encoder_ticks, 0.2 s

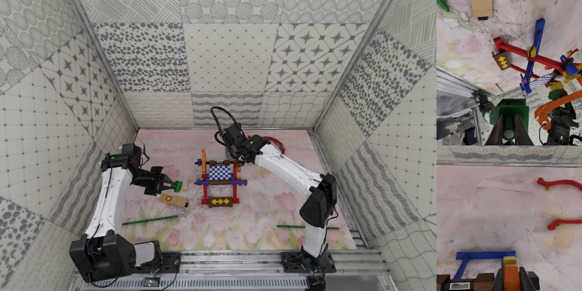R joints 44 110 108 -56 26 34, 396 -26 219, 64 2 -77, 3 -100 1, 18. L joints 9 74 73 -84 41 -66, 222 231 226, 16 -66 -74, 93 -16 34, 14. Camera -118 57 881, 64 -1 -77, 0 -100 0
2552,3294,3279,1412,2343,2437,18,2146,2893,2878,1094,2520,1292,14

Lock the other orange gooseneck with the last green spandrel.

2557,3293,3280,1413,2343,2439,0,2118,2897,2807,1181,2664,1182,0
